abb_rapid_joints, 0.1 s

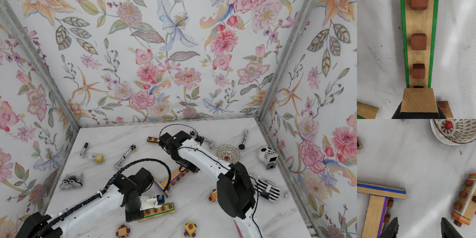R joints 38 127 116 -84 28 76, 373 -113 113, 23 -42 -88, -63 -76 20, 49. L joints -39 90 59 -59 0 41, 203 140 61, 1 0 -100, -98 -18 0, 31. Camera -60 -28 866, 70 -3 -72, -6 -100 -2
T_ROB_R: MoveAbsJ [37.9,126.8,115.9,-83.7,27.6,76.0], vmax, fine, tool0;
T_ROB_R: g_MoveTo 49.3;
T_ROB_L: MoveAbsJ [-38.9,90.2,59.2,-59.0,0.3,40.6], vmax, fine, tool0;
T_ROB_L: g_MoveTo 31.0;

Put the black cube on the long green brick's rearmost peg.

T_ROB_R: g_MoveTo 48.4;
T_ROB_L: MoveAbsJ [-38.9,90.6,60.4,-60.7,0.3,40.6], vmax, fine, tool0;
T_ROB_L: g_MoveTo 0.0;
